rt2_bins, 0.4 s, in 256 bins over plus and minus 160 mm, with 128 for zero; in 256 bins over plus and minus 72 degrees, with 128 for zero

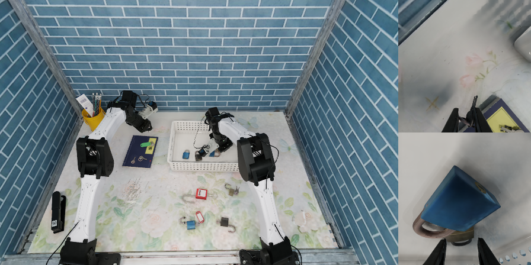R 494 -182 20, 24 -18 -96, 86 50 12, 42. L 592 182 52, 35 -37 -86, -70 -71 2, 20. Camera -130 -51 868, 64 -2 -77, -1 -100 1

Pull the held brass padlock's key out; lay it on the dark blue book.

0 128 128 128 128 128 128 139 128 127 128 128 128 128 255
